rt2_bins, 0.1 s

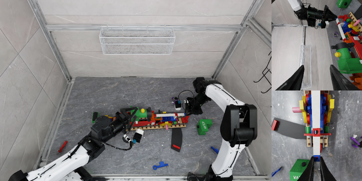R 357 -247 103, -3 26 -97, 100 6 -1, 14. L 258 63 262, 67 -74 -10, -9 6 -99, 61. Camera -120 65 888, 64 -1 -77, 0 -100 1

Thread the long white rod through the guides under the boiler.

0 128 130 128 128 128 128 255 128 128 128 128 128 128 90
